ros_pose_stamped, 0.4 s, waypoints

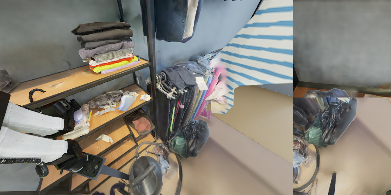R 271 -445 599, 47 0 -88, 1 -100 1, 94. L 245 644 436, 62 78 -10, 78 -63 1, 63. Camera -4 25 768, 71 23 -67, 21 -97 -11
right_pose: {position: {x: 0.2715, y: -0.4447, z: 0.5987}, orientation: {x: 0.970, y: 0.003, z: 0.245, w: 0.002}}
right_gripper: {position: 0.0939}
left_pose: {position: {x: 0.2446, y: 0.6437, z: 0.4359}, orientation: {x: -0.668, y: -0.323, z: -0.605, w: 0.287}}
left_gripper: {position: 0.0626}

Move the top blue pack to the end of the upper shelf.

right_pose: {position: {x: 0.2715, y: -0.4447, z: 0.5989}, orientation: {x: 0.970, y: 0.003, z: 0.245, w: 0.002}}
right_gripper: {position: 0.0940}
left_pose: {position: {x: 0.2250, y: 0.6537, z: 0.4291}, orientation: {x: -0.687, y: -0.307, z: -0.611, w: 0.247}}
left_gripper: {position: 0.0636}
